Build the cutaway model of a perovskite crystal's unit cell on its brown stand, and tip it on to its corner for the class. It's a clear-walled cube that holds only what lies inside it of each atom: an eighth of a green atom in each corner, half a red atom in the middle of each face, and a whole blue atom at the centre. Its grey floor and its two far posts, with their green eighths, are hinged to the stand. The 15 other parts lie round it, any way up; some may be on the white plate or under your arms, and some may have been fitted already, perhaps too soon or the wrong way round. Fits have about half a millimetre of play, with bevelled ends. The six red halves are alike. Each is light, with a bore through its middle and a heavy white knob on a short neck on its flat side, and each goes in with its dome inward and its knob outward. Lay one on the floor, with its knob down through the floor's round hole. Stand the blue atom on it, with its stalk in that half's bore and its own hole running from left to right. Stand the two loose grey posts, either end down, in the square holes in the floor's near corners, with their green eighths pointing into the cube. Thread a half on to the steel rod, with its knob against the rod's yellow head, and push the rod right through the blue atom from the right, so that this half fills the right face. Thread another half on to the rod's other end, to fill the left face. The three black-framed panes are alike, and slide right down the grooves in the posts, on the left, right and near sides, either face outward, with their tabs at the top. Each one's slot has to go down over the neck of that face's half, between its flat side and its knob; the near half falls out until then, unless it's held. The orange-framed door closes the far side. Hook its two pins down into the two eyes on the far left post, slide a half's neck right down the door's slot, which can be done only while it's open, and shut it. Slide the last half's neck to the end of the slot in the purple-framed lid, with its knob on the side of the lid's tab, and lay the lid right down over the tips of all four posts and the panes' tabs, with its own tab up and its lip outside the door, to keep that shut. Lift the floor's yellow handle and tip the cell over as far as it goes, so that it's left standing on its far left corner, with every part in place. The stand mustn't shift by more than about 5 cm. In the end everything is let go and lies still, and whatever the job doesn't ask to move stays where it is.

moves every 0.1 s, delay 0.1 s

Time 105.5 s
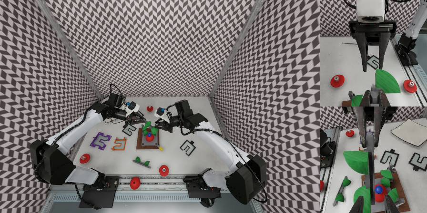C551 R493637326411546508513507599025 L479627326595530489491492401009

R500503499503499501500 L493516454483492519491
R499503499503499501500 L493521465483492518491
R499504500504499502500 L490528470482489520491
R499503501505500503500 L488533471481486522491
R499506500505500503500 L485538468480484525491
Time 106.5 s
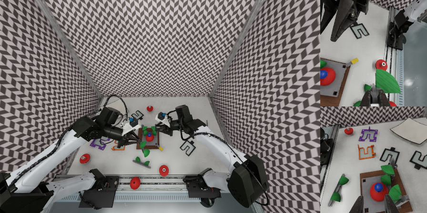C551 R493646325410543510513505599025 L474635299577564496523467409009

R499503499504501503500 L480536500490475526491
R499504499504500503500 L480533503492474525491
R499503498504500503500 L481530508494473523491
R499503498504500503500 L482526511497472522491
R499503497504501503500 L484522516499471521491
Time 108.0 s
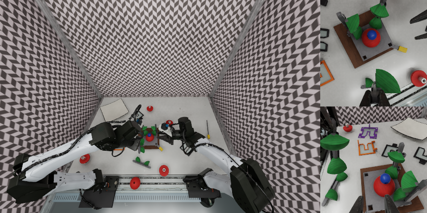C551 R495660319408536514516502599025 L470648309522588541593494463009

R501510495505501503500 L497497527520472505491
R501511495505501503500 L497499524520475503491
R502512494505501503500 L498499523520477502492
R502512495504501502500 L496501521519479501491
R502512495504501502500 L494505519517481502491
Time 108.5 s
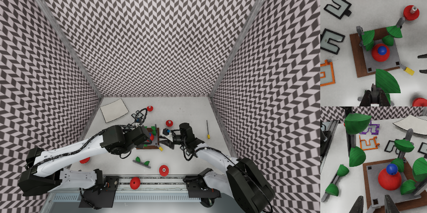C551 R497668315407535515516502599025 L472648313510581558599498486009

R502512495504501502500 L491510516515484504491
R502514494502501501500 L488513513513486505491
R502513496 L488513511512488506491
R500507500 L489514510510491506491
R499503502 L491514509509493506491
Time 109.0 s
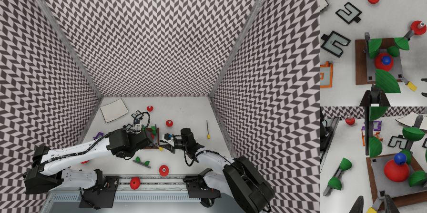C551 R499673311407534515516501599025 L472651315504575566600497498009

R498500503 L491514508508495506491
R499501503 L492511508507496506491
R499502502 L493510507507496506491
R499503502 L492510507507496506491
R499503502 L491511507506496507491
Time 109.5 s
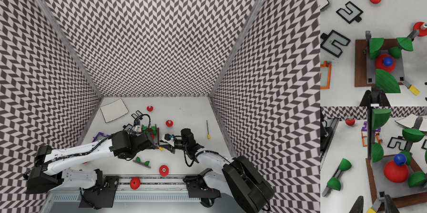C551 R499672312407532515516500599025 L472654316503575567600497499009

R500502502 L491511506506497507491
R501501502 L491510506506497507491
R501500502 L491509506506497507491
L491507506506497507491
L491505506506497507491
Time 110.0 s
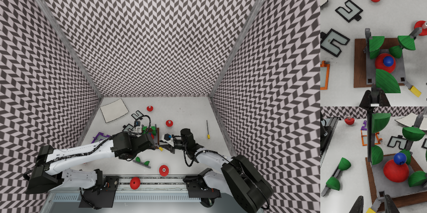C551 R498673312407533516517500599025 L472656316503574567600496499009

L490505506506496507491
L490506506506497508491
L490506506506497508491
L491504505505497507491
L493501505505497505491
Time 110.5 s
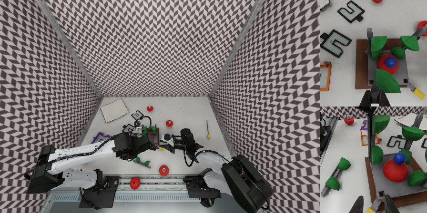C551 R498673312407533516517500599025 L471658316500573568600500500009

L495498504504498503491
L496498502503499502491
L498499501
hold
hold
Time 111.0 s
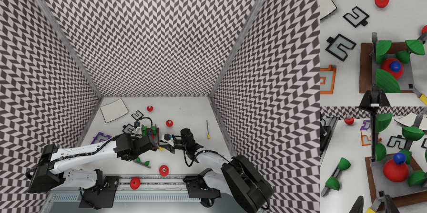C551 R498673312407533516517500599025 L470657318497570571600503502009

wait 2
L500502499499500499491
L500504499
L501503499
L502501499
L503500500
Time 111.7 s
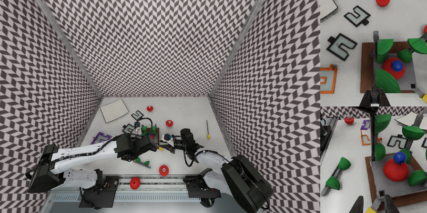C551 R498673312407533516517500599025 L469658317496570571600504502009

L503500500
L503500500
L502500500
hold
hold
hold
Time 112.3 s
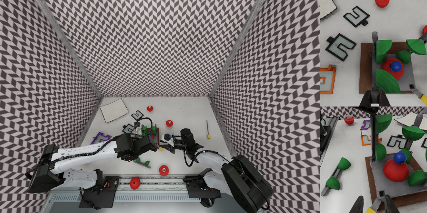C551 R498673312407533516517500599025 L470658318497570571600503502009

hold
hold
L501500498
L500500498500500499491
hold
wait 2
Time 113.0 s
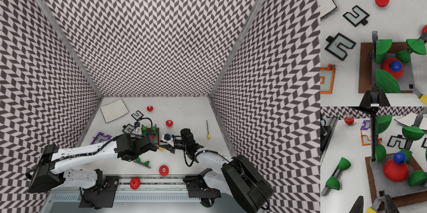C551 R498673312407533516517500599025 L470658317497570571600502502009

hold
hold
hold
hold
hold
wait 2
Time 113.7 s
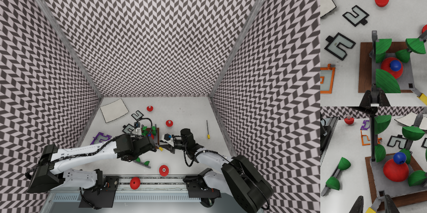C551 R498673312407533516517500599025 L470658317497570571600502502009

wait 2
L500500501
L499500502500500499491
L499502502
L499503502
L500505502
L501505502
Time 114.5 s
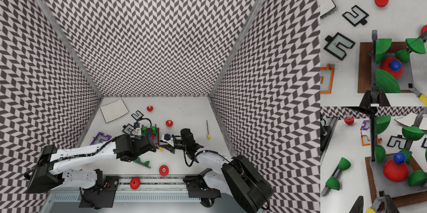C551 R498673312407533516517500599025 L470658317498570571600501502009

L501504502
L501502502
L500502502
L500502501
L499502501
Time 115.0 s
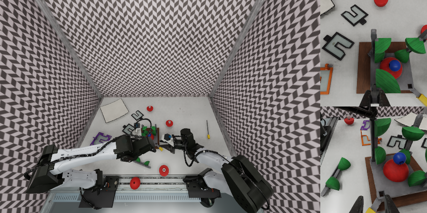C551 R498673312407533516517500599025 L470659317499570572600500502009

hold
hold
hold
hold
hold
L499501501
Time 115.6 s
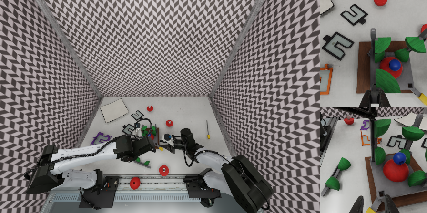C551 R498673312407533516517500599025 L470659317499570571600500502009

L500504501
L500507501
L500506500
L501507500
L501508500
L501507500
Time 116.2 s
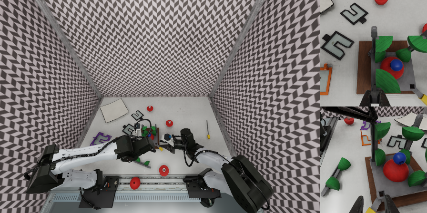C551 R498673312407533516517500599025 L470662317499570571600500502009

L501507500
L501509500
L501508500
L501506500
L501504500
